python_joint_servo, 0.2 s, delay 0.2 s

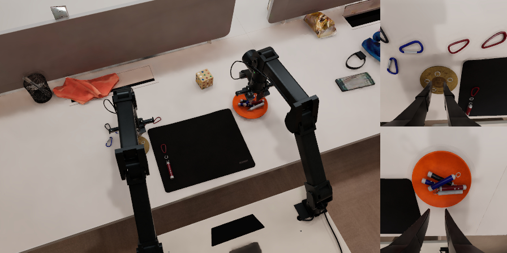R joints 6 137 137 -89 0 8, 456 -256 84, -2 0 -100, -4 -100 0, 25. L joints -5 143 138 -84 -1 -5, 475 242 44, -2 0 -100, -4 -100 0, 22. Camera -238 265 1246, 49 -17 -86, -33 -94 0
right.servo_j([0.107, 2.397, 2.384, -1.554, 0.008, 0.133])
right.gripper.move(0.025)
left.servo_j([-0.091, 2.497, 2.404, -1.467, -0.009, -0.085])
left.gripper.move(0.022)

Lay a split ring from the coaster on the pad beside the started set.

right.servo_j([0.098, 2.439, 2.460, -1.559, 0.029, 0.445])
left.servo_j([-0.088, 2.504, 2.369, -1.423, -0.009, -0.078])
